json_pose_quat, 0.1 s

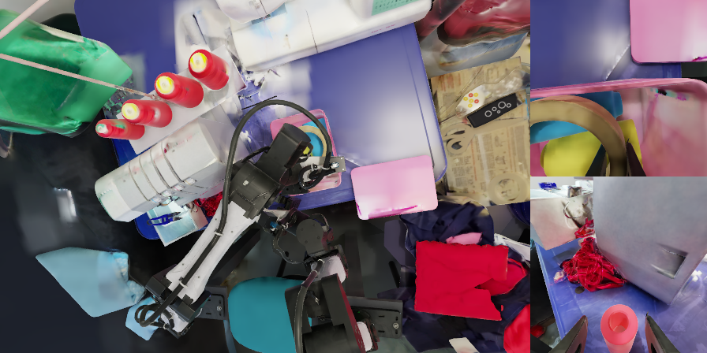R 301 13 38, 40 89 -23, 91 -41 -1, 51. L 394 -120 77, 1 -36 -93, -99 -14 4, 16. Camera 449 -199 839, -10 24 -97, -3 -97 -24
{"right": {"position": [0.301, 0.013, 0.038], "rotation": [0.339, -0.661, -0.425, -0.518], "gripper": 0.051}, "left": {"position": [0.394, -0.120, 0.077], "rotation": [0.134, 0.745, -0.642, 0.122], "gripper": 0.016}}

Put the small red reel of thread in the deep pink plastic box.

{"right": {"rotation": [0.340, -0.660, -0.425, -0.518], "gripper": 0.046}, "left": {"position": [0.392, -0.118, 0.074], "rotation": [0.133, 0.747, -0.642, 0.115], "gripper": 0.026}}
